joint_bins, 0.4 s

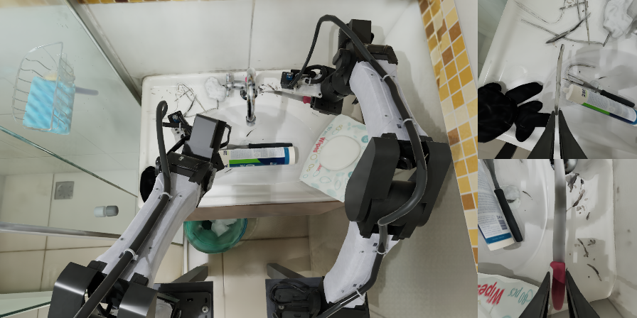R joints -7 129 104 -56 -10 -84, 469 -196 53, 17 17 -97, 97 -22 13, 20. L joints -19 93 52 -30 -12 -40, 327 96 54, 37 10 -92, 39 -92 5, 3. Camera 136 12 769, 26 -2 -97, -4 -100 1

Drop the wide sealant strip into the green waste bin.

128 128 127 129 128 128 40 131 116 125 122 134 144 0
